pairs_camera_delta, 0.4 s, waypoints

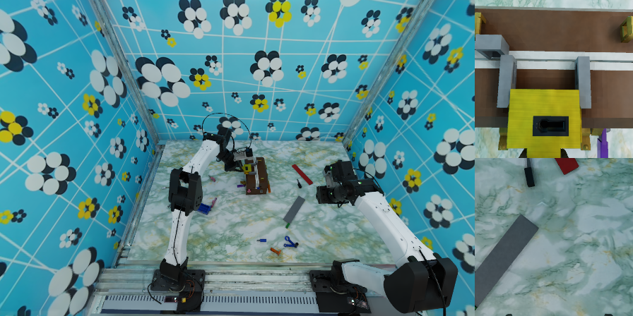R 363 160 806, 2 27 96, 100 -1 -1, 57. L 17 50 945, 58 50 64, 3 77 -64, 20. Camera 883, -1 -64 -77

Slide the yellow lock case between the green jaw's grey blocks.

R: grip=-1 | L: position x=+18 y=-1 z=+1 rotation rx=-0.1 ry=+1.0 rz=-0.2 grip=-20
